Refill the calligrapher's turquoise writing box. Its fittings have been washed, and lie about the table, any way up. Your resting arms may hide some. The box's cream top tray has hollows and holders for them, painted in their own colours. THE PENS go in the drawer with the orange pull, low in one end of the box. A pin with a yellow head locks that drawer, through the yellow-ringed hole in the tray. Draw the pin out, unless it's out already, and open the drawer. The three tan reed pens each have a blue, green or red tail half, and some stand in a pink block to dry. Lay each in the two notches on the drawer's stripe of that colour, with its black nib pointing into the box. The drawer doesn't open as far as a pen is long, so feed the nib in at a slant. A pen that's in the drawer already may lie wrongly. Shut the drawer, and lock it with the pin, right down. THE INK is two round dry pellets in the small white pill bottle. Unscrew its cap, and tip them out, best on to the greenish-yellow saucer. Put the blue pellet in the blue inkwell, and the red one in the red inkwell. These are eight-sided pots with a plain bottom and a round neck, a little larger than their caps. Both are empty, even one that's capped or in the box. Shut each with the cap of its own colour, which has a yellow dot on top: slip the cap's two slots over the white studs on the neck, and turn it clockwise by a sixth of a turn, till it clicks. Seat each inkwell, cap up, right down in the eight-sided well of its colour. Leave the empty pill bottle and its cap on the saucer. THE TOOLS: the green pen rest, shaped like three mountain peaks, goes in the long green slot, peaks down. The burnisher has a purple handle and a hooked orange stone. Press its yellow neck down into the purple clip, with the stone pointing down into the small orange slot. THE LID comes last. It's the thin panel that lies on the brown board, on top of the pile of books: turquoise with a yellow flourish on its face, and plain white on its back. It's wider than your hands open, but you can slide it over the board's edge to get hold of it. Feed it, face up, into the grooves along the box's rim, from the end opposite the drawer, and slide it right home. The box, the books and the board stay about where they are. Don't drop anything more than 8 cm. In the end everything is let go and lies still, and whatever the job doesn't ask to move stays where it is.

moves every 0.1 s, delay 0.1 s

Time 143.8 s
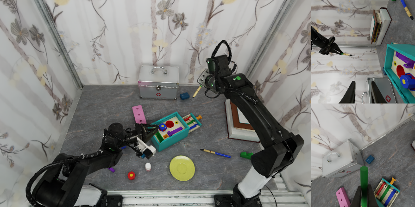C552 R559645398502569573580542457010 L503668348592505538495600498025

R509602493464529512490
R508588487470527511490
R507577484475525509490
R506567488484518506490
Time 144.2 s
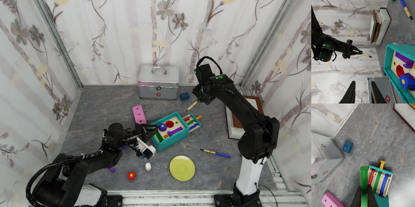C552 R560673396509589545563530428010 L503668348592505538495600497025

R506566492488512503490
R505565498493507501490
R503559506497505501490
R502550510500503501490
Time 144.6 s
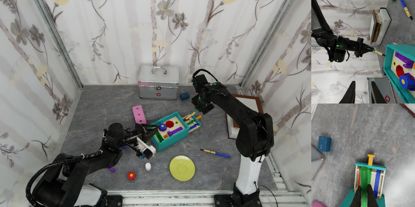C552 R562690392510593536554525420010 L503668348592506538495600497025

R501548508
R502543506
R502538505498501498491
R502531505497501498491
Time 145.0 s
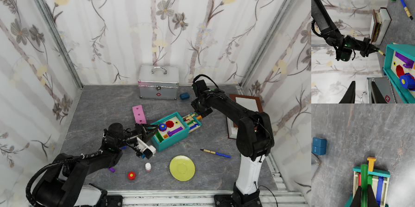C552 R562696393509592537553527420010 L503668348592506538495600497025

R503527504497501498491
R503524503497501498491
R503523503497501497491
R503523502497501497491
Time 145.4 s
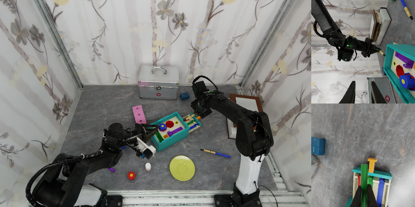C552 R562697393509592537553527420010 L503668348592505538495600497025

R504523502497501497491
R504520502497501497491
R505516501497502497491
R506510500498502497491
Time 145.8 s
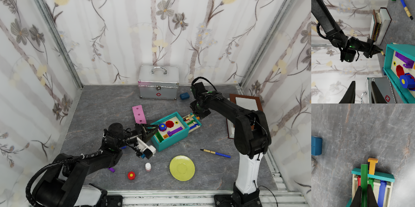C552 R561702394508593535553526419010 L503668348592505538495600497025

R506504499499501497491
R505500498500500497491
R505499498500500497491
R504499497
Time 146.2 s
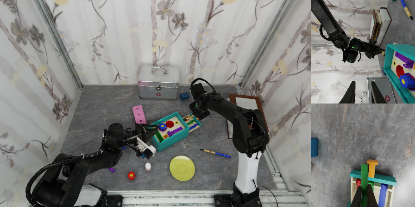C552 R561703394509593535553526419010 L503668348592505538495600497025

R504498497
R503498497
R500498498
R495494501500499503491
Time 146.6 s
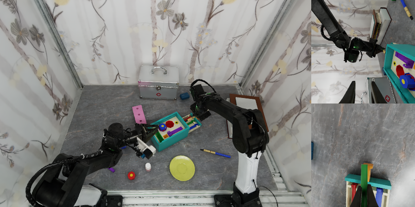C552 R564704393515593534553522418010 L503668348592505538495600497025

R494493502501499504491
R494493502501499504491
R493493503501499504491
R493493503501499504491
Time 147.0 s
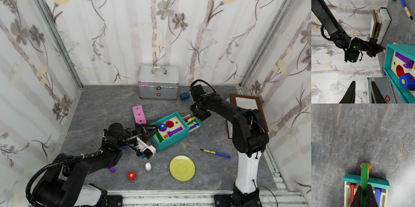C552 R563704392514593533553521418010 L503668348592505538495600497025

R495493504502500503491
R497494503
R497494501505501498491
R495493501508503495491
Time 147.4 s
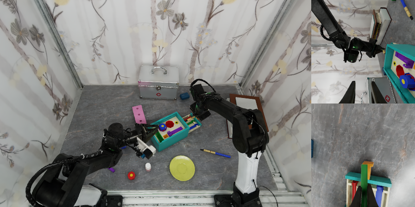C552 R563704393512593533553522418010 L503668348592505538495600497025

R498496501508503495491
R499500500506503496491
R498503499504502498491
R498503499503501499491
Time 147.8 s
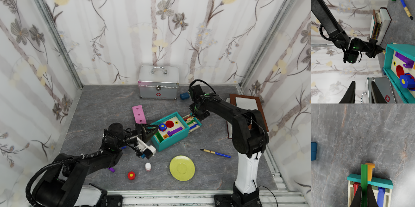C552 R563703394516591538553524419010 L503668348592505538495600497025

R498503498
R498502498
R498502497
R499501497
